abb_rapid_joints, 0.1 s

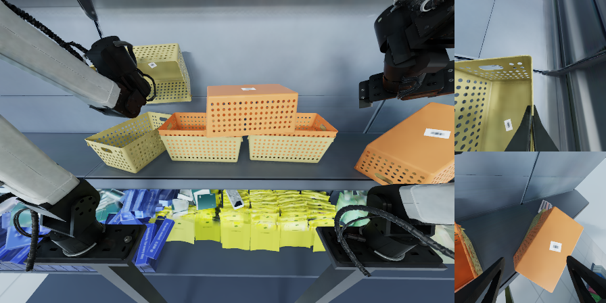R joints -1 53 53 -47 43 8, 241 -426 246, 49 -69 -53, -57 -72 40, 94. L joints -14 82 37 72 -54 -86, 377 359 320, 70 66 26, -38 4 93, 2. Camera -156 2 351, 83 2 -56, 1 -100 -1
T_ROB_R: MoveAbsJ [-0.6,53.3,53.5,-47.1,43.0,8.0], vmax, fine, tool0;
T_ROB_R: g_MoveTo 94.0;
T_ROB_L: MoveAbsJ [-13.6,82.4,36.7,71.6,-54.0,-85.6], vmax, fine, tool0;
T_ROB_L: g_MoveTo 1.8;

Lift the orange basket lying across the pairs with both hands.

T_ROB_R: MoveAbsJ [17.1,39.9,40.1,-32.8,46.9,-16.3], vmax, fine, tool0;
T_ROB_L: MoveAbsJ [-13.6,81.1,36.9,68.5,-53.1,-86.2], vmax, fine, tool0;
T_ROB_L: g_MoveTo 0.1;
